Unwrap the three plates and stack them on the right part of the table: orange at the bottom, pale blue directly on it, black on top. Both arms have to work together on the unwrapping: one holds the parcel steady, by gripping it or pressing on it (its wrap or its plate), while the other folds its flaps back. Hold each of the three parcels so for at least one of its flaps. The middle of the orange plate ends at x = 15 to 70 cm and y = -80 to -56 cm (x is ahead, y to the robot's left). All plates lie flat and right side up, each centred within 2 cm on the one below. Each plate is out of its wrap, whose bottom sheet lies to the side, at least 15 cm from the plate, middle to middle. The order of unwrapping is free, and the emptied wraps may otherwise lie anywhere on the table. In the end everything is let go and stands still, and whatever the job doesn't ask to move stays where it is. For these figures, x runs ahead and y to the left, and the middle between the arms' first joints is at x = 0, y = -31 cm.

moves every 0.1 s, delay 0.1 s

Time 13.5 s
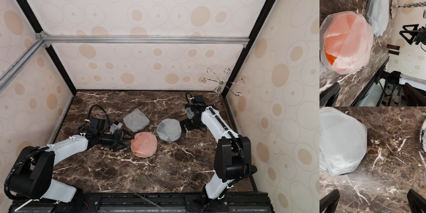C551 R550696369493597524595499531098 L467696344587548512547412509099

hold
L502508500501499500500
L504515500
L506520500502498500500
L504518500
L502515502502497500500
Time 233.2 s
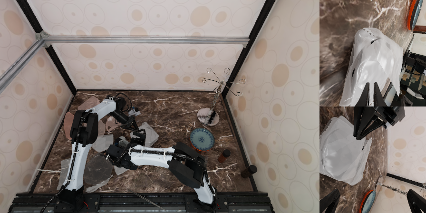C551 R482690350523546585512411545098 L473713371572562469557421477009

L497507502501500503500
L497507502501500503500
L497507502501500503500
L497507502501500503500
L497507502501500503500
L497507502501500503500
L497507501501500503500
L497507501501500503500
R499508503500502499500 L497507501501500503500
R499515504499503499500 L497507501501500503500
R498519506499504500500 L497507501501500503500
R497511506500504501500 L497507501501500503500
R495504505501503503500 L497507501501500503500
R495501505502502504500 L497507501501500503500
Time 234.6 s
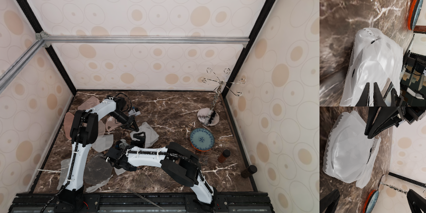C551 R482698350527547584510412546098 L473713371572562469557422477008

R496502505502501503500 L497507501501500503500
R497504504502501503500 L497507501501500503500
R498505504 L497507501501500503500
R499506504 L497507501501500503500
R500507503 L497507501501500503500
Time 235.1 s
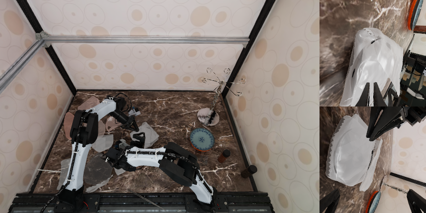C551 R481699350527547584512412546098 L473713371572562469557422477008

R500505503 L497507501501500503500
R500503503 L497507501501500503500
R500501503 L497507501501500503500
R500500503 L497507501501500503500
R500500503 L497507501501500503500
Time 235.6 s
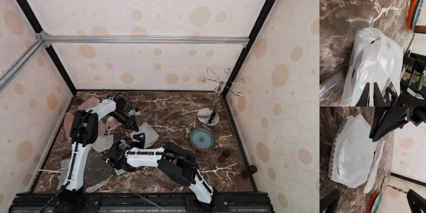C551 R481701350527547584512412546098 L473713371572562469557422477008

R501500503 L497507501501500503500
R501500503 L497507501501500503500
R501499503 L497507501501500503500
R501499502 L497507501501500503500
L497507501501500503500
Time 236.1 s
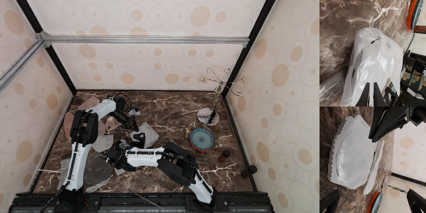C551 R481701350527547584513412545098 L473713371572562469557422477008

L497507501501500503500
L497507501501500503500
L497507501501500503500
L497507501501500503500
R502499507 L497507501501500503500
R504499513 L497507501501500503500
R507499523 L497507501501500503500
R509498529 L497507501501500503500
R504489521 L497507501501500503500
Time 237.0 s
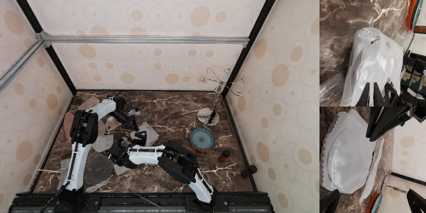C551 R483702355528546584511412545098 L472713373572562471557422475008

R501480515 L498507496499501504500
R499473509500499504500 L498507492497501504500
R499466507501499505500 L498507491496501504500
R502458510501499506500 L498507491496501504500
R505451513501499506500 L498507491496501504500
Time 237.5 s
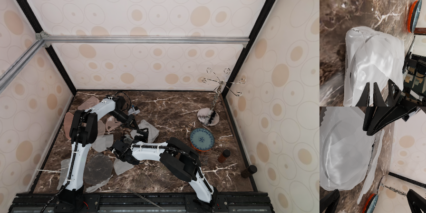C551 R486701359530546583509412546098 L472713374573563472557422474008

R510449517501498505500 L498507492496501504500
R514449520500497504500 L497507493497501503500
R518455524500497503500 L497507493497501503500
R522461525500497503500 L497507493497501504500
R514473517499496502500 L497507493497501503500
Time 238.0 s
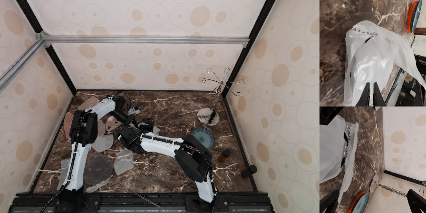C551 R493686367531546583512411544098 L472713374573563472557422474008

R515480518499495502500 L497507493497501503500
R516482521499494503500 L497507493497500503500
R511484516500494503500 L497507493497501503500
R514484521501495504500 L497507493497501503500
R515486525502495505500 L497507493497501503500
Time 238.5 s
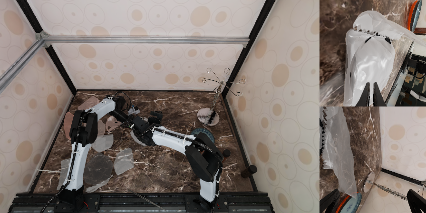C551 R504683375533547582511412546098 L472713374573563472557422474008

R509488519502494505500 L497507493497501503500
R512491522502495505500 L497507493497501503500
R512493524503494506500 L497507493497501503500
R506491519503494506500 L497507493497501503500
R508497521504494506500 L497507493497501503500
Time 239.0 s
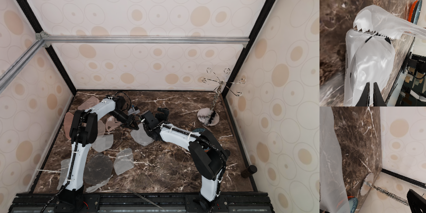C551 R514687383534548581510413548098 L472713374573563472557422474008

R507500524505494506500 L497507493497501503500
R502500519504494506500 L497507493497501503500
R502506520504494505500 L497507493497501503500
R503518519502494503500 L497507493497501503500
R500519515501494503500 L497507493497501503500
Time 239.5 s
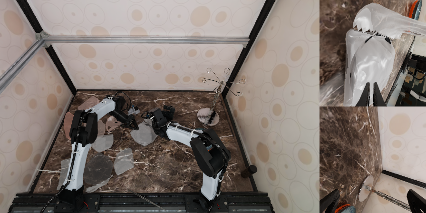C551 R520689390532546583514411544098 L472714374573563472557422474008

R501527512499494500500 L498507493497501503500
R500538508496493498500 L498507493497501503500
R497545505495493498500 L497507493497501503500
R495551500492492497500 L497507493497501503500
R490527497494492498500 L497507493497501503500
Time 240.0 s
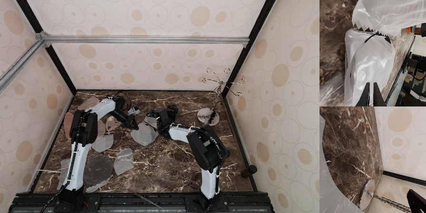C551 R525699395533545583515411542098 L472713374573563472557422474008

R487489502501494502500 L497507493497501503500
R483461502505495505500 L497507493497501503500
R483448499505495505500 L497507493497501503500
R483449500506495505500 L498507493497501503500
R484457503506496506500 L497507493497501503500
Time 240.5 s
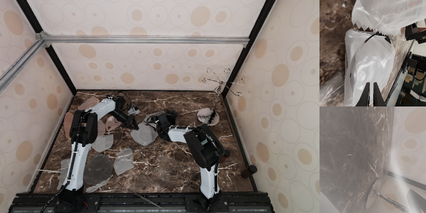C551 R524701392531549581511413548098 L472714374573563472557422474008

R488473503504497504500 L497507493497501503500
R490482502503497503500 L497507494497500503500
R490482503503497504500 L497507493497501503500
R489481504504497504500 L497507493497501503500
R490481504504497504500 L497507493497501503500
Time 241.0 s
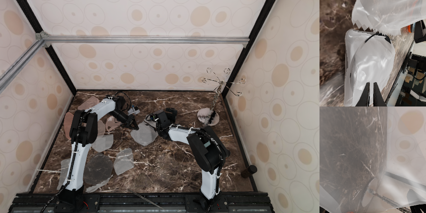C551 R524698392531549582511413548098 L472714374573563472557422474008

R491483504504498504500 L497507493497501503500
R494489503503498503500 L497507493497501503500
R497496502 L498507493497501503500
L498507493497501503500
L497507493497501503500
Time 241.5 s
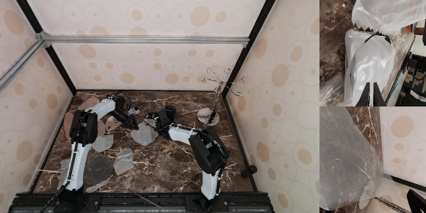C551 R521694393527547584513412545098 L472714374573563472557422474008

L497507494497500503500
L497507493497500503500
R501502499 L497507493497501503500
R501503499 L497507493497501503500
R501503499 L497507493497501503500
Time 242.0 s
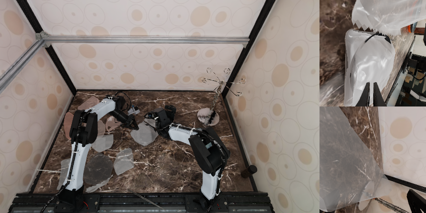C551 R521693393527546584513411544098 L472714374573563472557422474008

R501503499 L498507493497501503500
R502503498 L498507493497501503500
R501503498 L497507493497501503500
R502492493 L497507494497500503500
R503480489499502499500 L497507493497500503500
R505468474499504500500 L497507493497501503500
R507461462499507500500 L497507493497501503500
R502462456500513500500 L497507493497501503500
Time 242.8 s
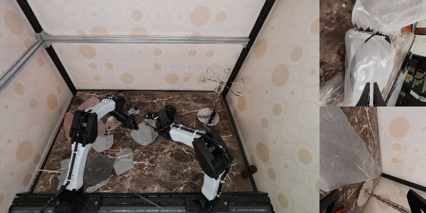C551 R521687389527547584513412545098 L472714374573563472557422474008

R499468454499518500500 L497507493497501503500
R489479475498522499500 L497507493497501503500
R485486493498523498500 L497507493497501503500
R491498504497521496500 L498507493497501503500
R496509507496517493500 L498507493497501503500
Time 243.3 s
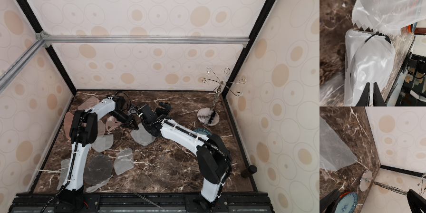C551 R511672381536547580525412540098 L472714374573563472557422474008

R500509507496513493500 L497507493497501503500
R497503511498511494500 L497507494497500503500
R496501511499509495500 L497507494497500503500
R500503506499507495500 L497507493497501503500
R502505504498506494500 L498507493497501503500
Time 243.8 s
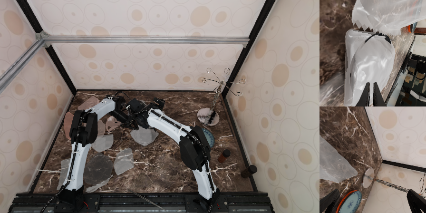C551 R506673387547548574529413539098 L472714374573563472557422474008

R502505504498505494500 L498507493497501503500
R500504507499504495500 L497507493497501503500
R501505507499504495500 L497507494497500503500
R502505506499504495500 L497507493497500503500
R502504507500504495500 L497507493497501503500
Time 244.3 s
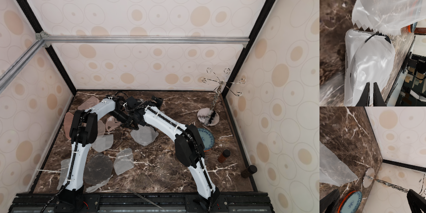C551 R503673389549549572530413539098 L472714374573563472557422474008

R503505506500504495500 L497507493497501503500
R504505504499504495500 L497507493497501503500
R505505503499503495500 L497507493497501503500
R506505501499503495500 L498507493497501503500
R507506500500503495500 L498507493497501503500
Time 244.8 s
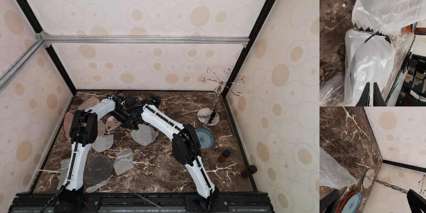C551 R502673391549549572530413539098 L472714374573563472557422474008

R506506500500503495500 L497507493497501503500
R506506501500503495500 L497507494497500503500
R505505501500502495500 L497507493497500503500
R503503501500501497500 L497507493497501503500
R502499500 L497507493497501503500
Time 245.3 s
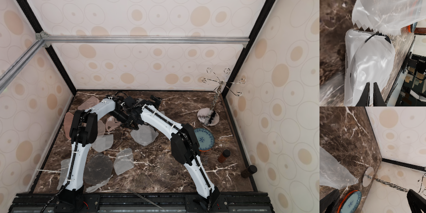C551 R503675391552548571527412539098 L472714374573563472557422474008

R501498500 L497507493497501503500
L497507493497501503500
L498507493497501503500
L498507493497501503500
R501510503 L497507493497501503500
R501520507 L497507494497500503500
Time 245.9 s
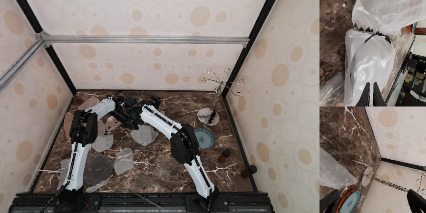C551 R503675391553547571527412538098 L472714374573563472557422474008

R502526506 L497507494497500503500
R501526505 L497507493497501503500
R499521504 L498507493497501503500
R497516503 L498507493497501503500
R502511510 L497507493497501503500
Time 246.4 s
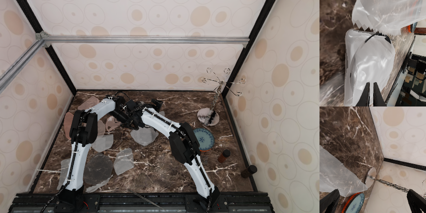C551 R504682392553547571527411538098 L472714374573563472557422474008

R509508516 L497507494497500503500
R511510518 L497507494497500503500
R511513517 L497507493497501503500
R507517516498497500500 L498507493497501503500
R506522516498497500500 L498507493497501503500
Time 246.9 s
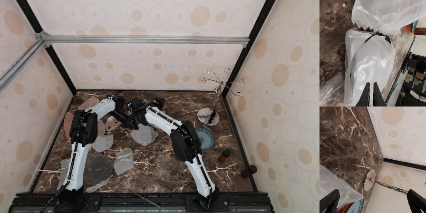C551 R509684397555545570528411536098 L472714374573563472557422474008

R506529519498497501500 L497507493497501503500
R508534523498497501500 L497507494497500503500
R506542521497496501500 L497507494497500503500
R503546518497496501500 L497507493497501503500
R498542513497496501500 L498507493497501503500
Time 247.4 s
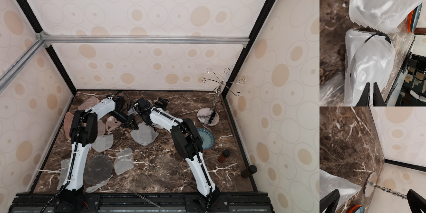C551 R515695404556545570526411536098 L472714374573563472557422474008

R495536511498496502500 L498507493497501503500
R494517506499496502500 L497507493497501503500
R494502502499496502500 L497507494497500503500
R492485497499497502500 L497507494497500503500
R491473493498497502500 L497507493497501503500
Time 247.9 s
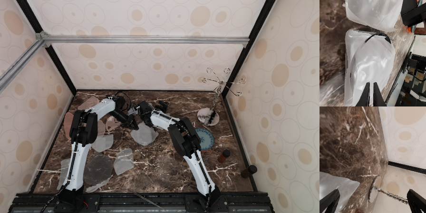C551 R515701406555545570525411537098 L472714374573563472557422474008

R492473494499497503500 L498507493497501503500
R492474497501498504500 L498507493497501503500
R492478498502498505500 L497507493497501503500
R491482499502498505500 L497507494497501503500
R492484500502498505500 L497507493497500503500
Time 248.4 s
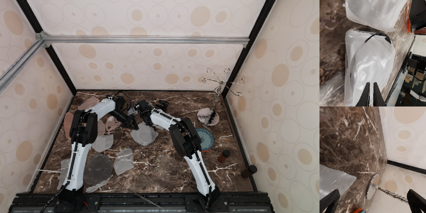C551 R515699404556546569524411540098 L472714374573563472557422474008

R491484500502498505500 L498507494497501503500
R492484501502498505500 L498507493497501503500
R494488501502498504500 L497507493497501503500
R497495501 L497507494497501503500
L497507494497500503500
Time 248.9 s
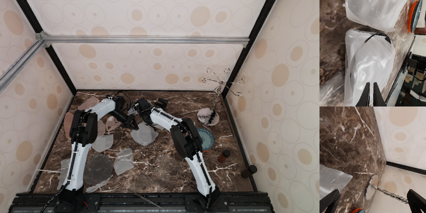C551 R513693404553547571527412538098 L472714374573563472557422474008

R500506500 L497507493497501503500
R500506500 L498507493497501503500
R501506500 L498507493497501503500
R501506500 L497507493497501503500
R501506499 L497507494497501503500
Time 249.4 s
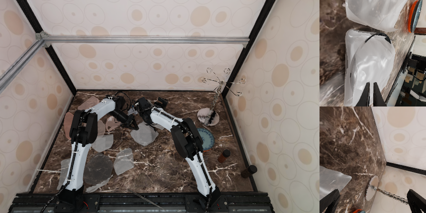C551 R513693405552547571528412537098 L472714374573563472557422474008

R502506499 L497507494497501503500
R502506498 L498507493497501503500
R501505499 L498507493497501503500
R501503500 L497507494497501503500
R501502500 L497507494497500503500
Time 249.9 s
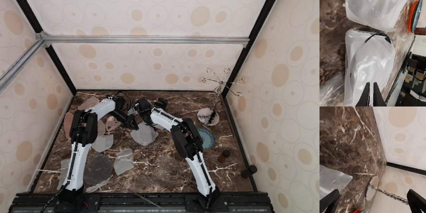C551 R513694405552547571527412538098 L472714374572563472557422474008

R500502500 L497507494497501503500
R500502500 L498507493497501503500
R501502500 L498507493497501503500
R501502500 L498507493497501503500
R500502500 L497507494497500503500
L497507494497500503500
L497507494497501503500
L498507493497501503500
L498507493497501503500
R498502496495501505495 L498507494497501503500
R495502492490503511495 L497507494497500503500
R492501489486504518494 L499500493497500503500
R492501486485505521494 L501494492497501503500
R493505481482505522494 L500486492497501503500
R494509479480505521494 L500478492497500503500
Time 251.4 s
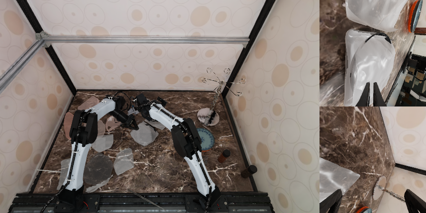C551 R509692402544564563542423548088 L472713374571564472558423473008

R495511480480505521494 L496468486498499505500
R495510479480506522494 L492458480499498506500
R494509479480506521494 L486461468502496511500
R492507480481505521494 L483463461504494512500
R493506483485504517494 L491464469506494507500
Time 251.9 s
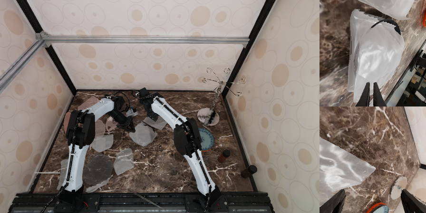C551 R507694398531582547559444558079 L465713367559575471570434473008

R493506482484504517494 L500476483508495502500
R491504482483505519494 L504490492508495499500
R490501483482505521494 L507491493505496496500
R490501481481506522494 L512482498504497493500
R490502479480505522494 L517469505506497490500
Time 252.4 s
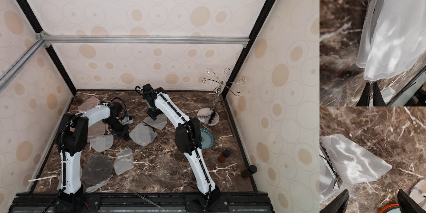C551 R505695394514594531571469563069 L458718358547585475581448473008

R488503477480505523494 L518465504505498489500
R487502477480505523494 L518465501503498489500
R486501478480505523500 L517464499502498489500
R485499479480505524500 L516466498502498489500
R484498480480505524500 L515473498501499489500
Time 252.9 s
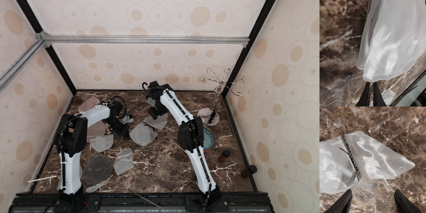C551 R502697389489599509579503561060 L460714360548586481581448471008

R484497480480505524500 L511482497499499491500
R483496480480505524500 L508493496497500494500
R483496480480504525500 L505497496497500496500
R483496479480504525500 L503499498498500498500
R484498478479504524500 L502500500
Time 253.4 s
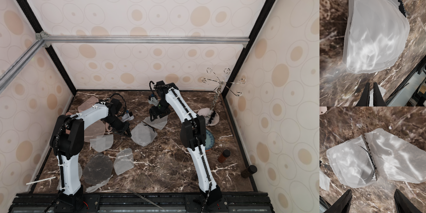C551 R499698384464593490577535553060 L463709359554582480577442472008

R484497478479505525500
R483494481481505524500 L500502501
R484494483483504523500 L500502502
R485489488487504521500 L500502502
R486489490488504519500 L500502502
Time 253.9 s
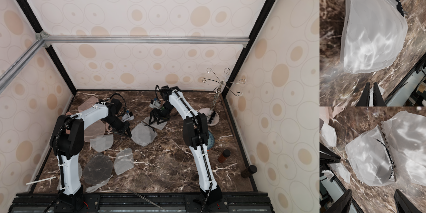C551 R495701378444579474569561538060 L463709359555581480576442472008

R488490490488504518500 L499503501
R489490491488504518500 L499503500
R491491491489503516500 L499504500
R493490494492502512500 L499503499
R494491496495502509500 L499503500
